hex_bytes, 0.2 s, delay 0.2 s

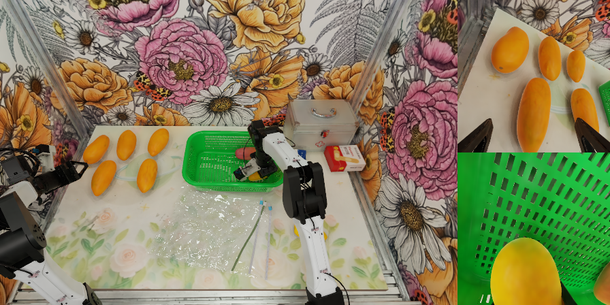R 140 845 626, 9 99 15, -41 -10 91, 41. L -526 754 566, 26 53 81, 87 -49 3, 88. Camera 878, 1 76 65, 100 -1 0

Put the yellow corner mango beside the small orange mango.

8207FA68A79D85F959FFF800800800800800800141
